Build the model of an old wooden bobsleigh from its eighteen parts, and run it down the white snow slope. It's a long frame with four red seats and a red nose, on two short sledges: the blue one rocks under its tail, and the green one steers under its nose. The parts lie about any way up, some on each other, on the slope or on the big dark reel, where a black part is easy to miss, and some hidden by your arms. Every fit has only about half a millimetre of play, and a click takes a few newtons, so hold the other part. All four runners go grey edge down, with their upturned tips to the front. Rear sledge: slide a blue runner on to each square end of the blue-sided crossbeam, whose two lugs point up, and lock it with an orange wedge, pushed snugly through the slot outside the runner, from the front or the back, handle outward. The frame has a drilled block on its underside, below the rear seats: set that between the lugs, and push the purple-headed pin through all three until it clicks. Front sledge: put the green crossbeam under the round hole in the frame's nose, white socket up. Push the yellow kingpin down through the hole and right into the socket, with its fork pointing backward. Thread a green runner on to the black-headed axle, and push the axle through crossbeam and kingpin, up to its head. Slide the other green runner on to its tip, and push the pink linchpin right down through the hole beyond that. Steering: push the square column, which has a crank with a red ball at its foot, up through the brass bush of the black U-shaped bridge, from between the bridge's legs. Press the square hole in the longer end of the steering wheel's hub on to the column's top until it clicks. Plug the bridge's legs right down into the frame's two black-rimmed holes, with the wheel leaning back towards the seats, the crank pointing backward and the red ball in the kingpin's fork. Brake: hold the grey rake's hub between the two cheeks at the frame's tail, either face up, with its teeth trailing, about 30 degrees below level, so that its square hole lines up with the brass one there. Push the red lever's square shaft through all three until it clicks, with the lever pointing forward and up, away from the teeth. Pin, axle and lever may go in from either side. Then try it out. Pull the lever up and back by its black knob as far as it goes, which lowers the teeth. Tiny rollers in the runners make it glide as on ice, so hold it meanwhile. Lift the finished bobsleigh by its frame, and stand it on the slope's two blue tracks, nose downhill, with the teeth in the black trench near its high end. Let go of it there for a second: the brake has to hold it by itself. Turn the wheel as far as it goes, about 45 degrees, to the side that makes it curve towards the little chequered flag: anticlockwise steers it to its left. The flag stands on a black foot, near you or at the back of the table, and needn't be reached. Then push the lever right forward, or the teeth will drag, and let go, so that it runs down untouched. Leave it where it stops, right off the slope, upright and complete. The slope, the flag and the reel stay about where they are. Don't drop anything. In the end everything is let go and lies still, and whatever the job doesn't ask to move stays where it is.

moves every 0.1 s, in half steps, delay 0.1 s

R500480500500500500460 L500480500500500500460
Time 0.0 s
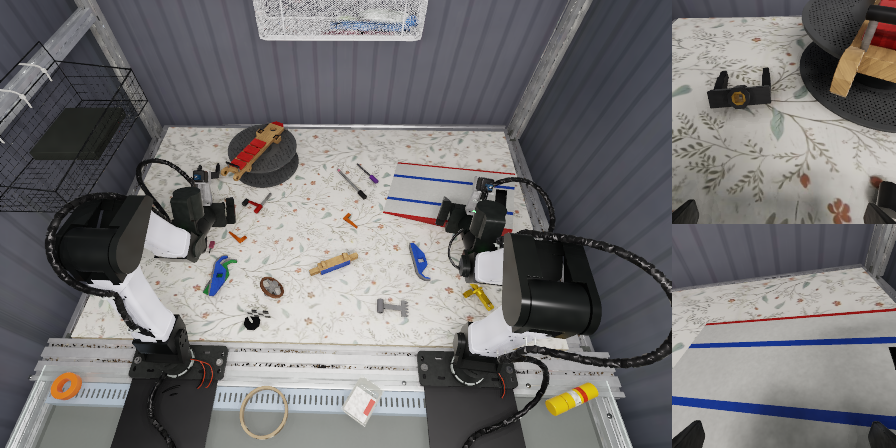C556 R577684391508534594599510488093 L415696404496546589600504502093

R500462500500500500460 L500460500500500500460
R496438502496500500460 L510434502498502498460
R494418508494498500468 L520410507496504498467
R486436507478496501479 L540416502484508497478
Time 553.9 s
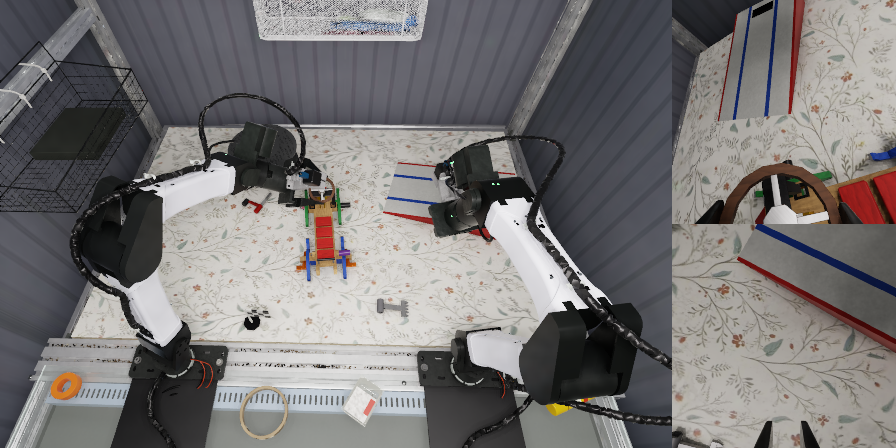C556 R555670364490591541598500522016 L491669388584552514485547413062

hold
hold
hold
hold
hold
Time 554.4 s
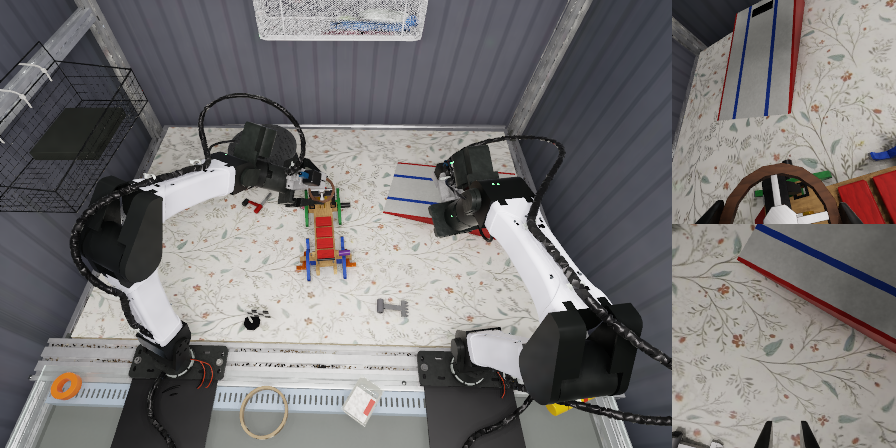C556 R555670364490591541598500522016 L491669388584552514485547413062

hold
hold
hold
hold
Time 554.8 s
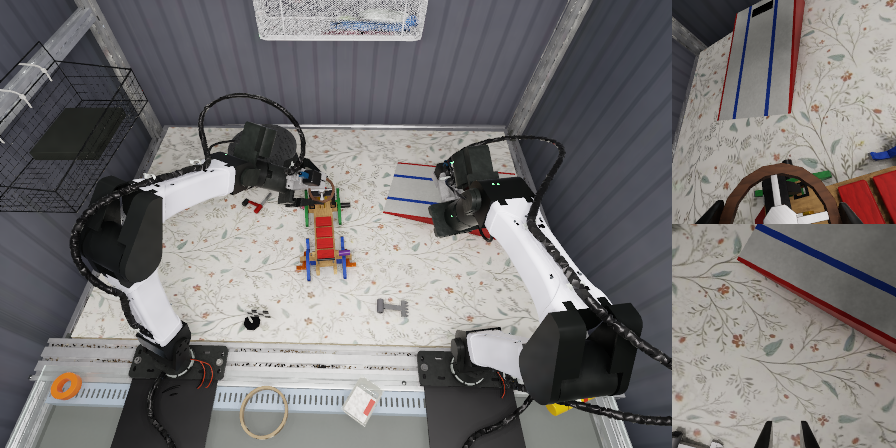C556 R555670364490591541598500522016 L491669388584552514485547413062

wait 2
L500500498
L498502498
L498504498
L498504498
L498506498
L500508498
L500510498
L500510498
L498514498
L498516498
L500518498
L500520498
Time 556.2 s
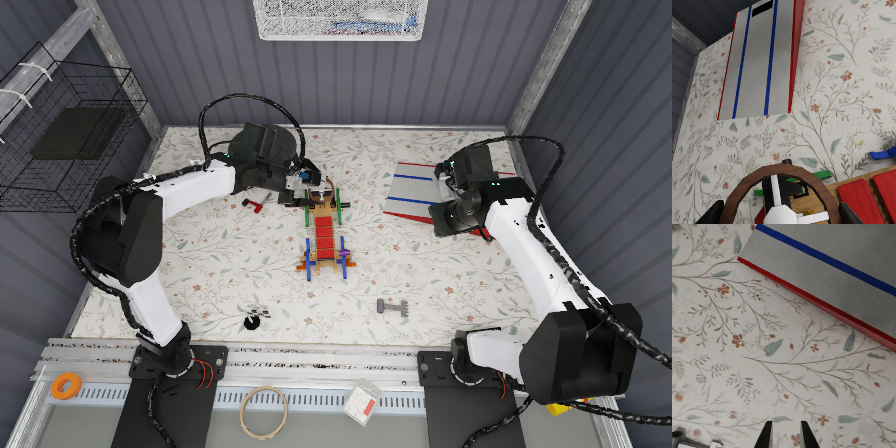C556 R555670364490591541598500522016 L491669388584552514485547413062

L500518500
L500516500
L500516500
L500516500
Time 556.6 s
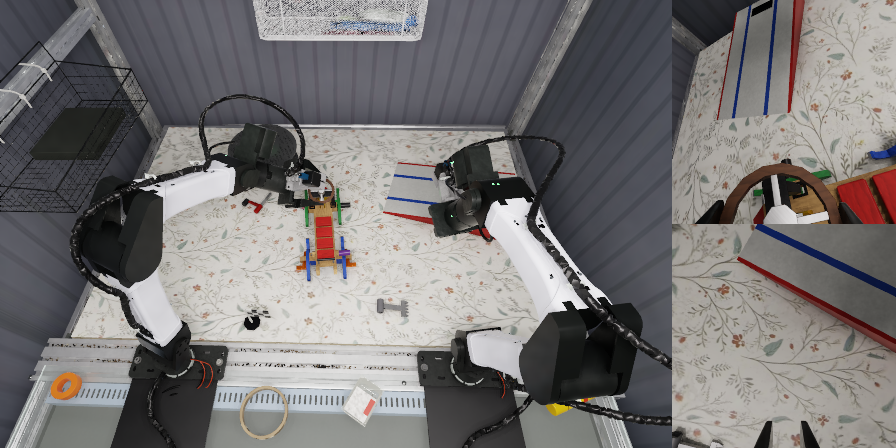C556 R555670364490591541598500522016 L491669388584552515485547413062

L500516500
L500514498
L500508500
hold
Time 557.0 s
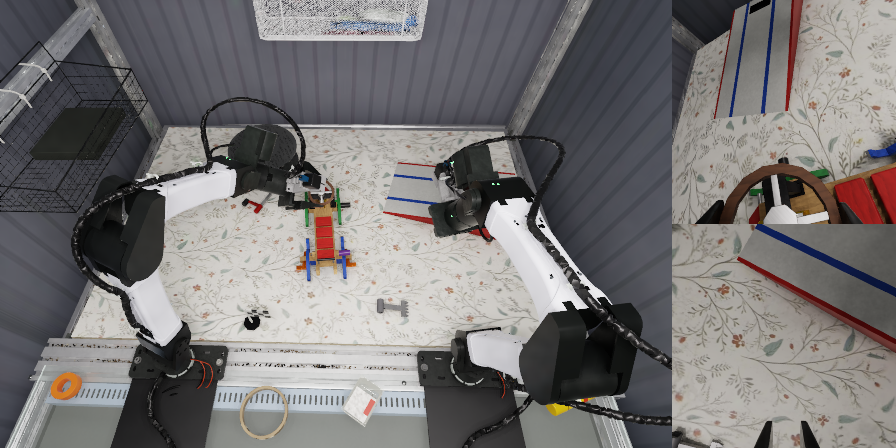C556 R555670364490591541598500522016 L491671388584552514485547413062

hold
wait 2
L500506500
L500512500
L500512500
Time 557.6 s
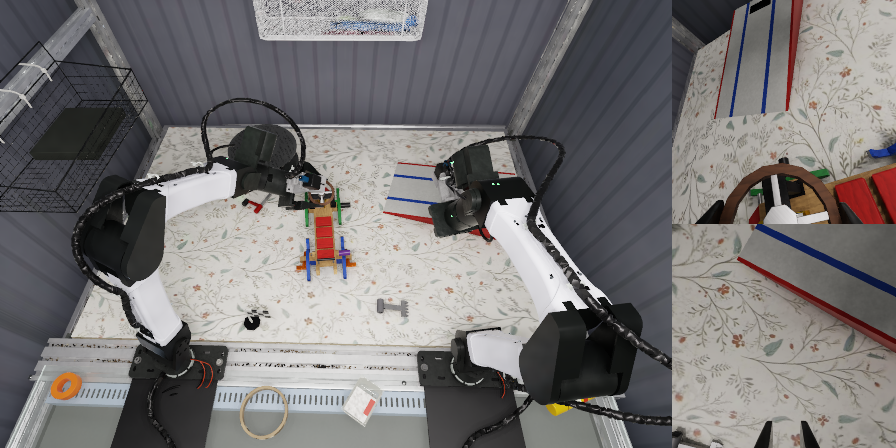C556 R555670364490591541598500522016 L491671388584552515485548413062

L500512500
L500508500
L500508500
L500510500
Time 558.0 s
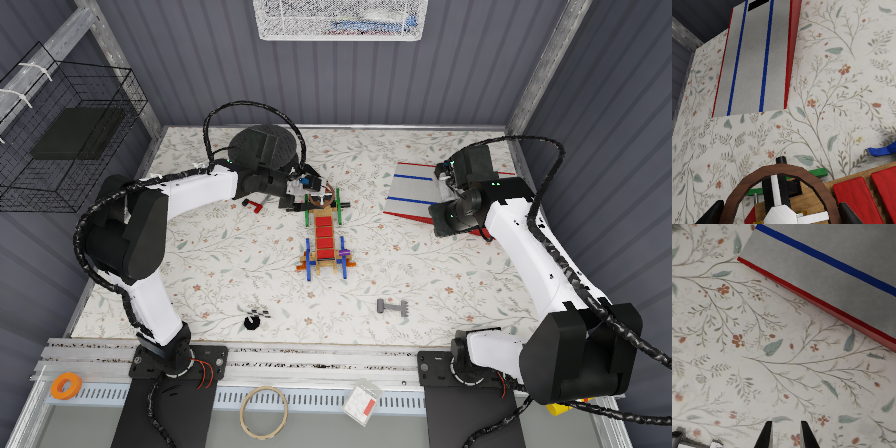C556 R555670364490591541598500522016 L491673388584552514485547413062

L500510500
L498508498
L498508498
L498508496
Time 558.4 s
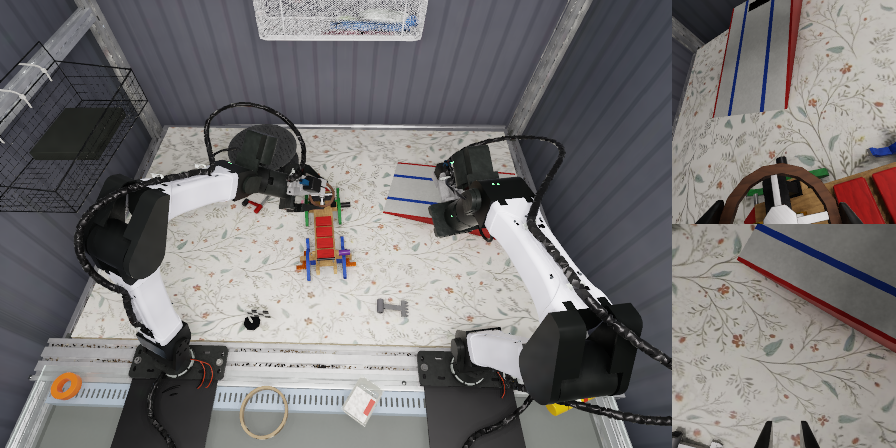C556 R555670364490591541598500522016 L491674389584552515486548414062

L498506496
L498506496
L498506496
L498506496
L498506496
L498506496
L498506496
L498504498
L498504498
L498504498
L498504498
L498504498
L500504498
L498504498498498500523
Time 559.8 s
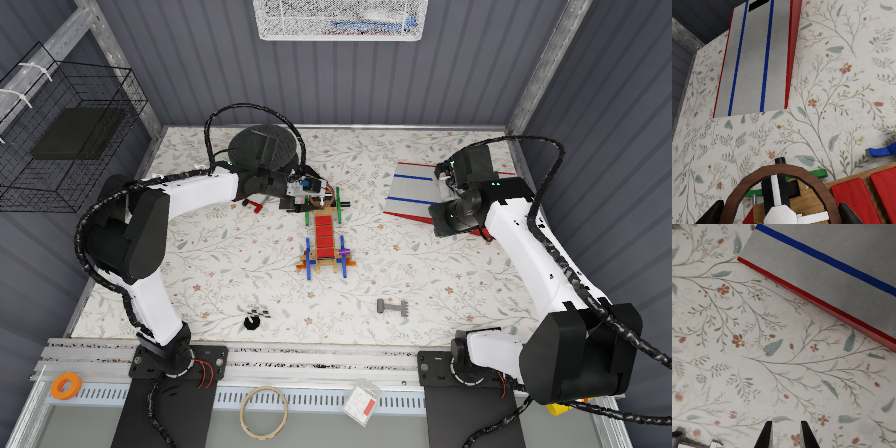C556 R555670364490591541598500522016 L491674389584552515486549414062

L498502498498498500523
L500500498498500500520
L502490504
L504486508
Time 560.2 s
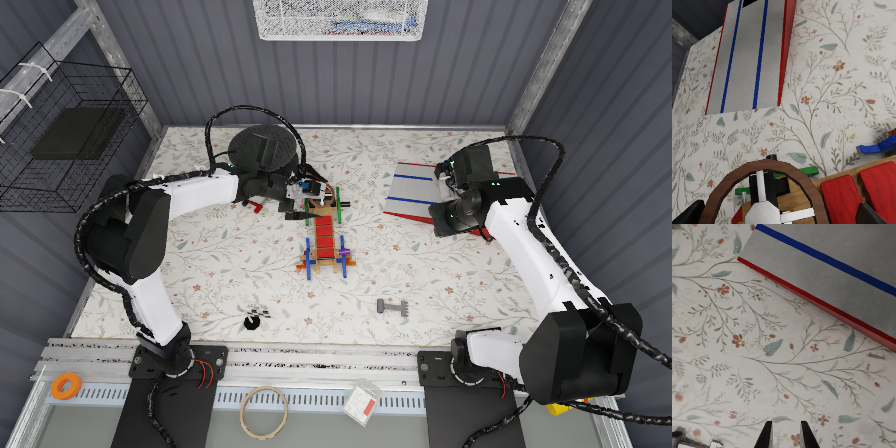C556 R555670364490591541598500522016 L490676387584553514485546413084

L504484508
L504482510506500498500
L504484510506500498500
L504484510506500498500
L504484510
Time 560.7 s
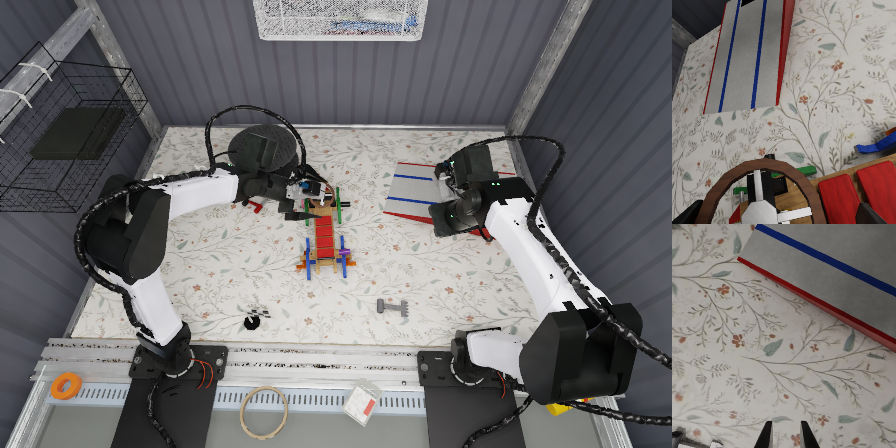C556 R555670364490591541598500522016 L490676387584553513485546412084

L504486508
L502492504
L500496502
hold
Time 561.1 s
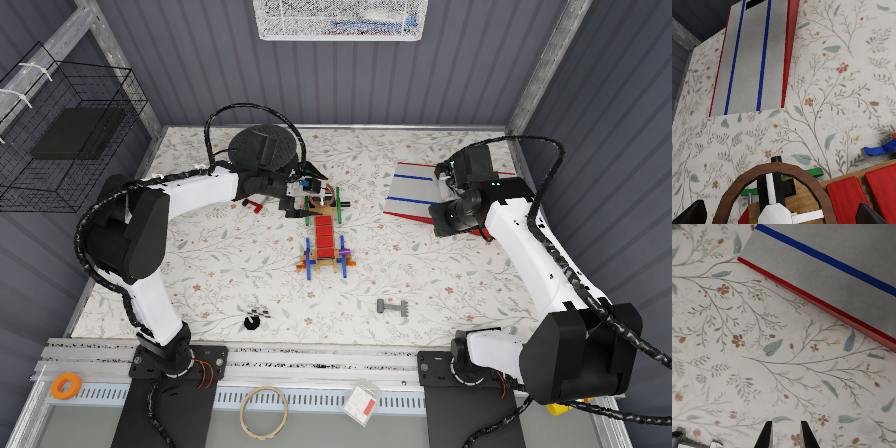C556 R555670364490591541598500522016 L491674388584552514485547413084

hold
L488490499
L476482497
L454468490
L437454481
L437452485492494502500
L446464492482486505500
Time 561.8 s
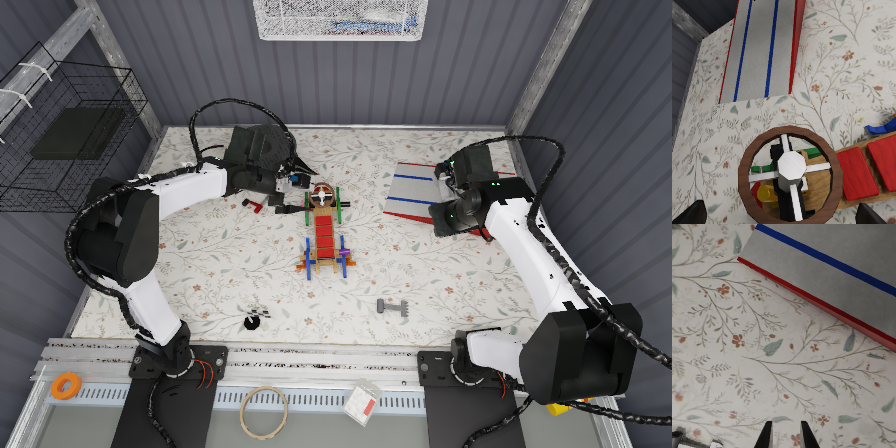C556 R555670364490591541598500522016 L483671390583553518488548413084

L458484502472478507500
L462496510466470510500
L459504518464464512500
L457506522463460514500
